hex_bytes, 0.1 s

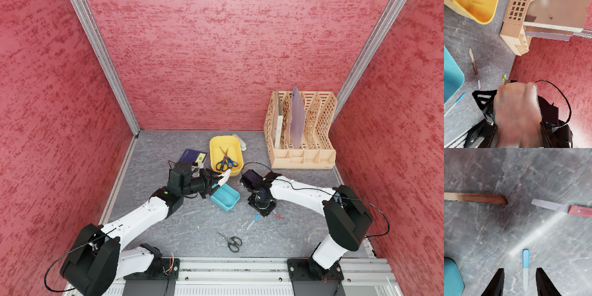R 177 830 346, 6 99 8, 72 1 -69, 32. L 9 678 401, 86 31 41, 19 -93 31, 38. Camera 885, 1 77 64, 100 -2 0

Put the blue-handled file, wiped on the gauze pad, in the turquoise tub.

8028048067F27F95D8A65800800800800800800FFF
